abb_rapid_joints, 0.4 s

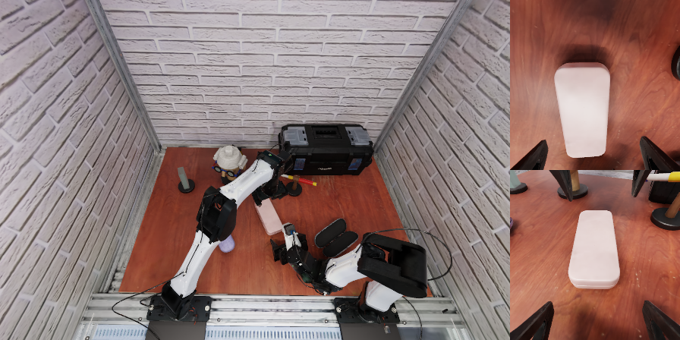R joints 65 97 18 44 36 22, 233 -45 47, 82 35 -45, 39 -92 -1, 86. L joints -39 137 129 -80 0 -61, 371 6 95, 4 -4 -100, 38 -92 5, 86. Camera -116 73 900, 62 -1 -78, 1 -100 2
T_ROB_R: MoveAbsJ [65.4,96.7,18.4,44.5,36.5,22.0], vmax, fine, tool0;
T_ROB_R: g_MoveTo 85.9;
T_ROB_L: MoveAbsJ [-38.5,136.8,129.3,-79.6,0.3,-61.2], vmax, fine, tool0;
T_ROB_L: g_MoveTo 85.7;

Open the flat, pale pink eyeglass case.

T_ROB_R: MoveAbsJ [65.4,99.1,19.0,48.0,37.7,21.1], vmax, fine, tool0;
T_ROB_L: MoveAbsJ [-38.8,138.2,129.2,-80.6,-0.4,-61.4], vmax, fine, tool0;
T_ROB_L: g_MoveTo 86.3;
